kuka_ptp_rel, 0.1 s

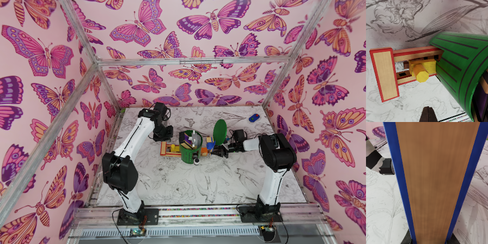R joints 7 117 53 0 -77 -62, 332 -102 57, -1 98 -19, 100 1 -2, 31. L joints -18 102 97 -74 16 -19, 336 146 180, 9 -32 -94, -2 -95 32, 0. Camera -105 73 888, 62 0 -78, -2 -100 -1

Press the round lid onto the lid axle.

R: PTP_REL {A1 0.04, A2 -0.09, A3 -0.19, A4 0.27, A5 0.02, A6 0.18}
R: GRIP(0.0)
L: PTP_REL {A1 -0.10, A2 0.59, A3 -0.15, A4 0.47, A5 0.17, A6 -0.22}
